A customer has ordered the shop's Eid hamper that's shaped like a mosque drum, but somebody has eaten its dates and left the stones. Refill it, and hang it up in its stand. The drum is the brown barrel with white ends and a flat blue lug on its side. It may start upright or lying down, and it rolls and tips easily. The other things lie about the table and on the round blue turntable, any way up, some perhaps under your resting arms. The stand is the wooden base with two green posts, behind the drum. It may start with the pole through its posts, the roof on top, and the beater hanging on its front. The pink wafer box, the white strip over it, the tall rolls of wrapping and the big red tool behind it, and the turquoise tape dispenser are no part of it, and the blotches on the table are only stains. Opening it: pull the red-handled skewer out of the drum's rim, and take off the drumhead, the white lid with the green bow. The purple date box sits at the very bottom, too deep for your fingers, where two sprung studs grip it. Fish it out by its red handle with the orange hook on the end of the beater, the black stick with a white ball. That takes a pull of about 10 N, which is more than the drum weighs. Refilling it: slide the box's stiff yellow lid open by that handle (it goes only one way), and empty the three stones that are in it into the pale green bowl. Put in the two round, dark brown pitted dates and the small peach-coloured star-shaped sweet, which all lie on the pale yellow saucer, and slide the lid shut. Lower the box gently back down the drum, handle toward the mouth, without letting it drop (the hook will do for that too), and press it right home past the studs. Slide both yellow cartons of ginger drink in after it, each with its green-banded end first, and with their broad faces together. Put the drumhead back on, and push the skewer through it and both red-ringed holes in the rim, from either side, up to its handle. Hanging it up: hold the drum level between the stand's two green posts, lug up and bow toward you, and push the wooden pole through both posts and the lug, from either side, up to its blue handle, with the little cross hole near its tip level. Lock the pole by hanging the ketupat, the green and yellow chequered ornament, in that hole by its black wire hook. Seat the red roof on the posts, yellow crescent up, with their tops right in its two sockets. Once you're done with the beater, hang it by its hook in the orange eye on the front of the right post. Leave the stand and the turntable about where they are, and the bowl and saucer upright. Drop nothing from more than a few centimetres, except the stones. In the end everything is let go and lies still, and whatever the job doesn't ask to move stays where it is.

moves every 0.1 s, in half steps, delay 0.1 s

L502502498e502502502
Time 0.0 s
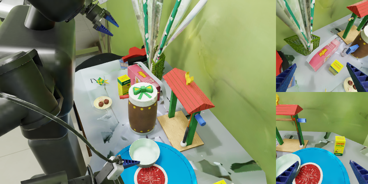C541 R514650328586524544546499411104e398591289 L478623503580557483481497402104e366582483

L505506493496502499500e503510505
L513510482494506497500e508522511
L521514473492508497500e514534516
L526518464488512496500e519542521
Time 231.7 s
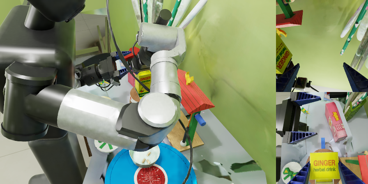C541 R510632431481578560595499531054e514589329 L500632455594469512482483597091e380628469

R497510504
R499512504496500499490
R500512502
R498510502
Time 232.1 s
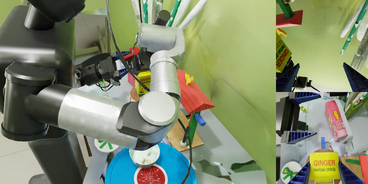C541 R510634431481579558595500531054e514589330 L500632455594469512482483597091e380628469

R498506502
R498504502
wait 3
R497512504494500499490
R497524506490500498490
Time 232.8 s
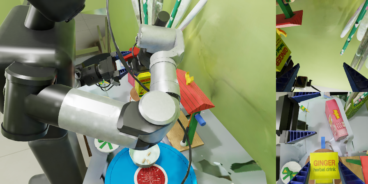C541 R510635431482580558595500531054e514590331 L500632455594469512482483597091e380628469

R497526508490500496490
R497528504494500497490
R500528500
R501532496
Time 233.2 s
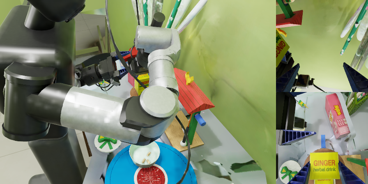C541 R509640433483583554595499531054e514590334 L500632455594469512482483597091e380628469

R498524498
R498522500
R500526500
R498530498
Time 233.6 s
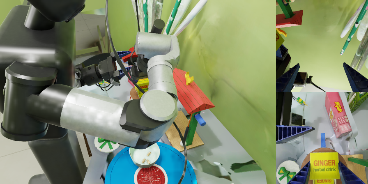C541 R509645433483583554595499530054e514593334 L500632455594469512482483597091e380628469

R500522498
R498520500
R500520500
R500522500
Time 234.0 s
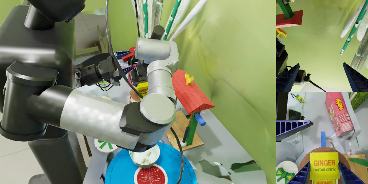C541 R509650432483583554595499531054e513595333 L500632455594469512482483597091e380628469

R500520500
R498518500
R500510500500500500514
R500502500500500500513
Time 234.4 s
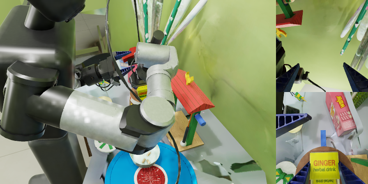C541 R509654432483583554595500531054e512597333 L500632455594469512482483597091e380628469

R500500500500500500511
hold
hold
hold
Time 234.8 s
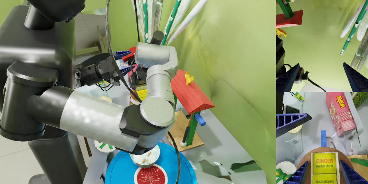C541 R509654432483583554595500530065e512597333 L500632455594469511482483597091e380628469

R502470498
R502440498
R504454503
R502486500
hold
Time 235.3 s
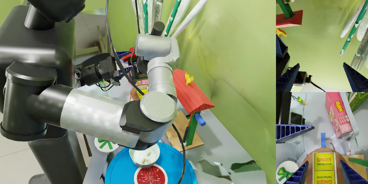C541 R509647433483583554595500530065e513594333 L500632455594469511482483597091e380628469

hold
R490464474498500500475
R478426450498498500475
R476406448501496496485
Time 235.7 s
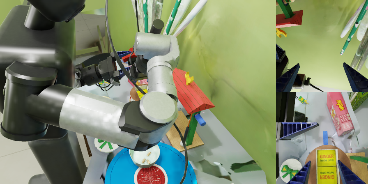C541 R507642429482583553595501530049e513591331 L500632455594469511482483597091e380628469

R474410447
R474410445
R475410443501498496500
R487446470
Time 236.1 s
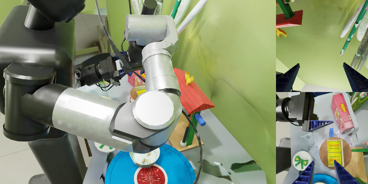C541 R502623417482583552595500532041e513582322 L500632455594469511482483597091e380628469

R499484494
hold
hold
R502504498500502500500e498504498
R507514491499508504500e497514491
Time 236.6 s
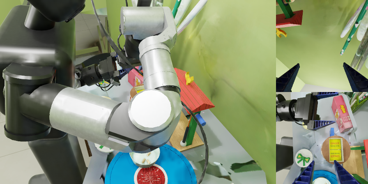C541 R501619415484583553595498532041e512579319 L500632455594469511482483597091e380628469

R515526480497516508500e495528481
R525540470494524509500e490540472
R529554460494530511500e484552463
R531568448494538513500e475562455
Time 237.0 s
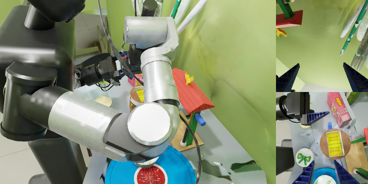C541 R505626410486584553598504518041e511585315 L500632455594469511482483597091e380628469

R530578438491544517500e466568448
R526586425489548518500e458568447
R522592414487552518500e448568443
R513596405485556518500e438564442
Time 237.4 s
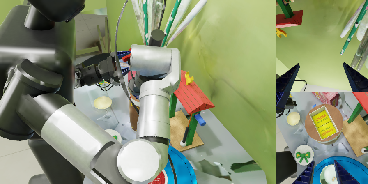C541 R512642396494587550597516484041e503599305 L500632455594469511482483597091e380628469

R505598395481558517500e431556440
R494598386479558517500e424548441
R483592380479556515500e418540444
R473584378478556513500e415532448
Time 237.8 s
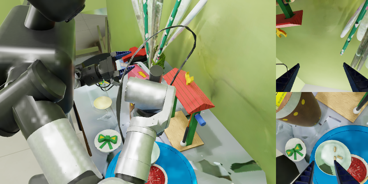C541 R513663374503593538579521442041e489610293 L500632455594469511482483597091e380628469

R465576379476554512500e416522454
R456566382476550512500e421512459
R455554388476544508500e427504464
R453542399477538506500e434498471
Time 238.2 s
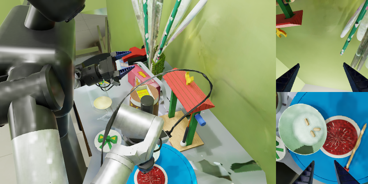C541 R507676351507597521552515416041e474614284 L500632455594469511482483597091e380628469

R455532414479534507500e445496477
R463522429483526503500e454494483
R472514447488518502500e466492486
R482508471494512501500e481494493
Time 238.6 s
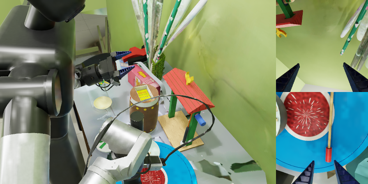C541 R499684333506600505530503405041e462613279 L500632455594469511482483597091e380628469

R494502489e492498497
hold
hold
hold
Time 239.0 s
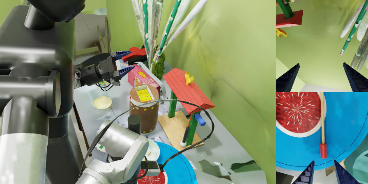C541 R496684329506600502525500403041e459613278 L500632455594469511482483597091e380628469

hold
R502510500
R504520501498500502500
R500524502e514494500
R502524502e515488496
R500524498
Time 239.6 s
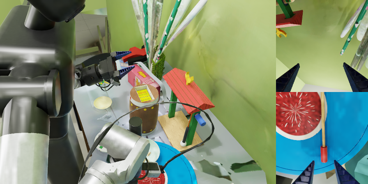C541 R497687330506600501524500403041e460613278 L500632455594469511482483597091e380628469

R500522500
R500512502
R500512502
R502516500e506494499
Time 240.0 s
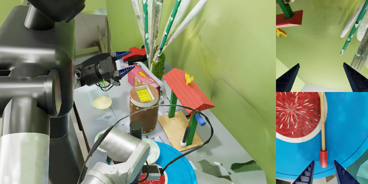C541 R497691329506600501524499403041e461613279 L500632455594469511482483597091e380628469

R500514500e507492497
R500506498500500500460
R500502500500500500460
R500502498500500500474
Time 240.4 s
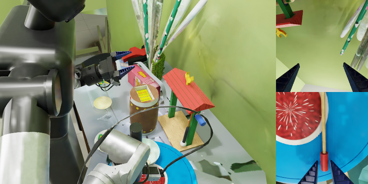C541 R497693330506600501525500403020e461612278 L500632455594469511482483597091e380628469

R500502498500500500487
R500502498500500500487
R500502498500500500487
R500472500
R500442500
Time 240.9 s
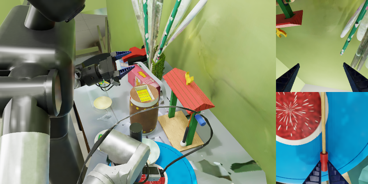C541 R497693330506600501525500403014e461612278 L500632455594469511482483597091e380628469

R504456501
R504486499
hold
hold
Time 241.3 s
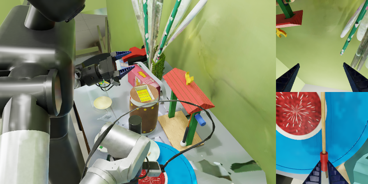C541 R497686330506600501525500403014e462609277 L500632455594469511482483597091e380628469

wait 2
L501498496504502501500e501498504
L501494484514506498500e504498511
L499488467528510492500e509500518
L497490453540514490500e516500525
L493492440551518488500e519498531
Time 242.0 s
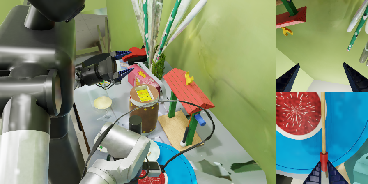C541 R497686329506600501525500403014e462608277 L500631450594465501487469594091e381628472

L487498429559522483500e522498538
L480510422566524480500e528496541
L472524419571526477500e532494544
L464540421573528475500e533492546
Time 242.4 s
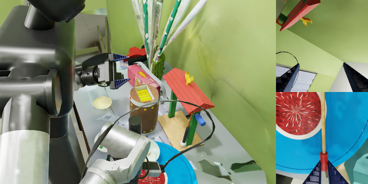C541 R497686329506600501525500403014e462608277 L496631434586460468495431572091e386627480

L456556430573530473500e534488544
L453570442571532473500e534488542
L452580460569532475500e532486540
L451586476565532476500e531484537
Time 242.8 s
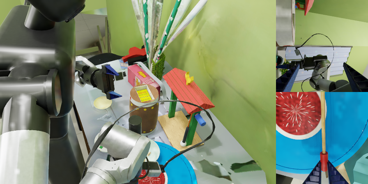C541 R497686329506600501525500403014e462608277 L486644419567472431490405528091e393624489

L455584491556530477500e529484533
L461578502550526480500e526486528
L468568509541522484500e521486524
L478550513530516489500e516490517
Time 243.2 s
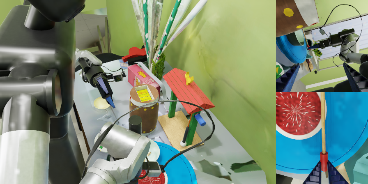C541 R497686329506600501525500403014e462608277 L477659417549493413477403495091e398621495

L488528510517508493500e509494509
L497510506505502497500e504498503
hold
hold
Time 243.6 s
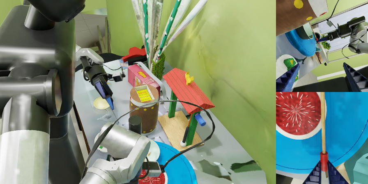C541 R497686329506600501525500403014e462608277 L474666419542503409471406483091e400620497

hold
hold
L497502493502504498500e506500503
L493508479509512491500e515504504
L486518461517522480500e529508507
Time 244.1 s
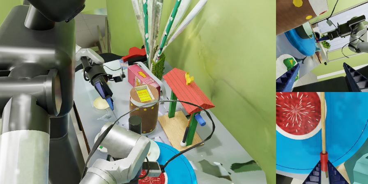C541 R497686329506600501525500403014e462608277 L474667417540504408470406483091e401620497

L482526450525530472500e543510509
L478536448530538464500e553510510
L478540450534542455500e563508512
L481546456536546449500e569504511
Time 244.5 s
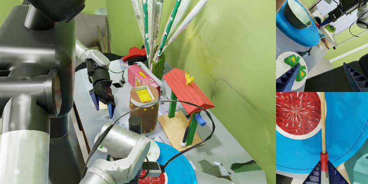C541 R497686329506600501525500403014e462608277 L469674408520516403444421476091e410622499

L483550465535548445500e573500510
L496550477534548441500e573496510
L502548490534546441500e570490507
L512538498530542442500e564486506
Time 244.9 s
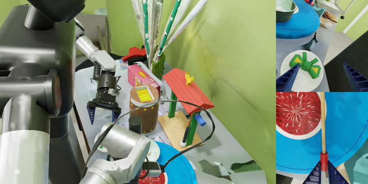C541 R497686329506600501525500403014e462608277 L467684402500535406414452482091e423623501

L516532501525538447500e556486505
L520524503519532454500e548486504
L517516505513524468500e536488502
L512508504507514481500e520492501
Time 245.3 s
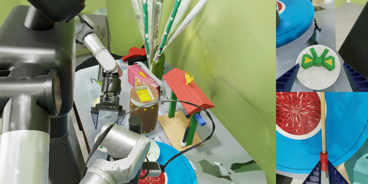C541 R497686329506600501525500403014e462608277 L470692402492555417400493505091e435620502

L504504503503506492500e508496501
hold
hold
hold
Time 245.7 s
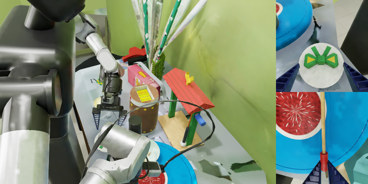C541 R497686329506600501525500403014e462608277 L471693402492557419400499510091e438619501

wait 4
L500508498500500500507
L501518496500500500507
L501522494
L499522494
L498522489
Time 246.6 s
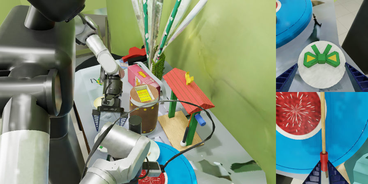C541 R497686329506600501525500403014e462608277 L472695402492558419400499510097e438621500

L498520488
L498516486
L498514486
L499512484
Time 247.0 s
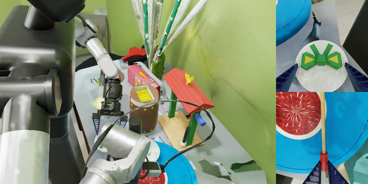C541 R497686329506600501525500403014e462608277 L471700400491558419401499510097e439624498

L499512484
L500508488
L501502494500500500473
L503500496500500498473
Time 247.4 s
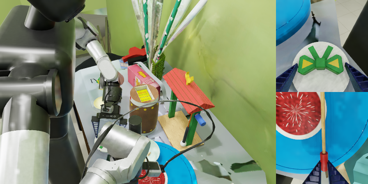C541 R497686329506600501525500403014e462608277 L471701397491558419400499510092e439626496

L501500496498500498485
L500500498498500500488
L500500498500498502488
L500500498500498500488
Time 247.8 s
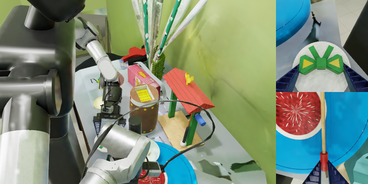C541 R497686329506600501525500403014e462608277 L471701397491558419401499510084e439625497

L500470498
L500440500
L503454496
L503484496
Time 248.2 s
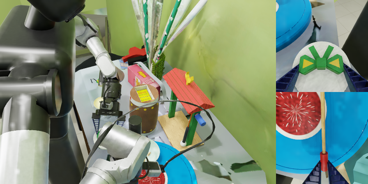C541 R497686329506600501525500403014e462608277 L471695397492558419400499509084e439622499

hold
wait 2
L502458498
L502416500
L505394497
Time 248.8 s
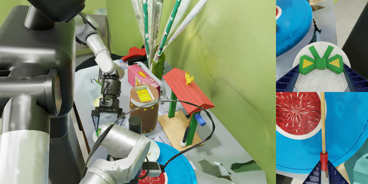C541 R497686329506600501525500403014e462608277 L471689397492558419400498509084e440619501

L501396496
L501396496
L500398498
L500398498
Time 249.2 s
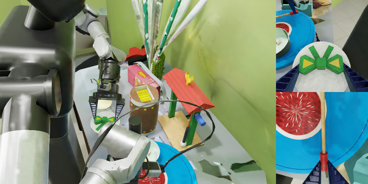C541 R497686329506600501525500403014e462608277 L471668397492558419400499509084e442608507

L500398498
L500396498
L500398500
L502398500
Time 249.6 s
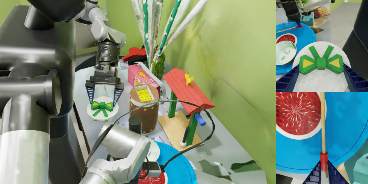C541 R497686329506600501525500403014e462608277 L471646397492557419400498509084e445596510

L502400498
L502442498
L502484500
hold
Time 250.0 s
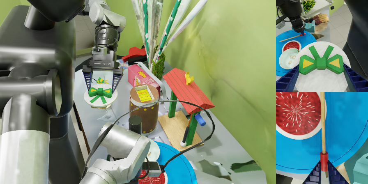C541 R497686329506600501525500403014e462608277 L471631397492558419400500509084e446587511

hold
L521502509500496500490e498504500
L575514540504482501490e485506504
L632528584508464501490e472508508
L658538624510454500490e460506510
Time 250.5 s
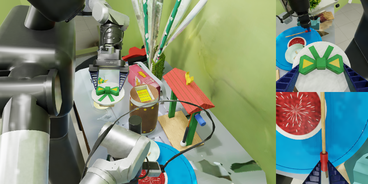C541 R497686329506600501525500403014e462608277 L481633403499559420400500501084e444588512

L646542649510452502490e458504510
L613538644510460504490e465502506
L567524602508474503490e479502505
L526510543502488502490e490502500
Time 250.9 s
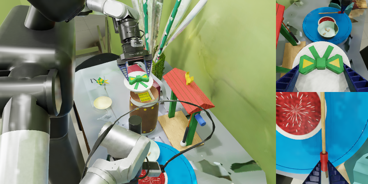C541 R497686329506600501525500403014e462608277 L507641430521565427404500473084e437589513

L505502509
hold
hold
hold
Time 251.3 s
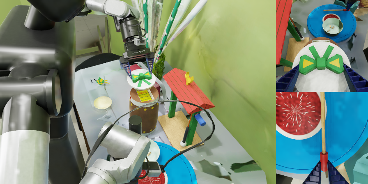C541 R497686329506600501525500403014e462608277 L509641433523565428405500470084e436589513

L505502493
L509506483
L508506475
L506504475502500500490
L506504473
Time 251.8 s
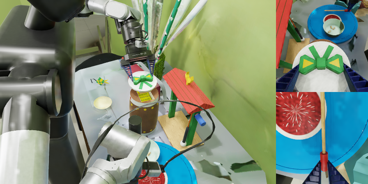C541 R497686329506600501525500403014e462608277 L510643430523566428405499469084e438591513

L508504473
L506506475
L505508479
L503506484
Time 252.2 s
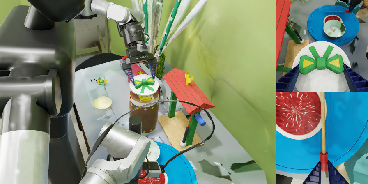C541 R497686329506600501525500403014e462608277 L512644425523566429405500469084e442593512

L502508490
L501512494
L501516496
L501514494498500500490
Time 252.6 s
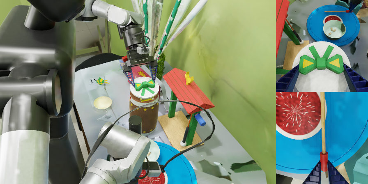C541 R497686329506600501525500403014e462608277 L512645424523566429405500469084e443594511

L502510490496500499490
L501510496492500499490
L500510502492500497490
L499510504492498499490
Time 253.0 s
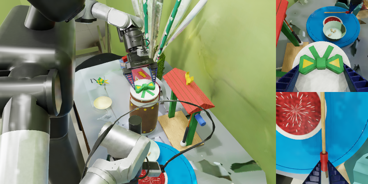C541 R497686329506600501525500403014e462608277 L512648423523564427405500470084e443597511

L500508502492498499490
L500508502492500499490
L500506502492500499490
L502506502
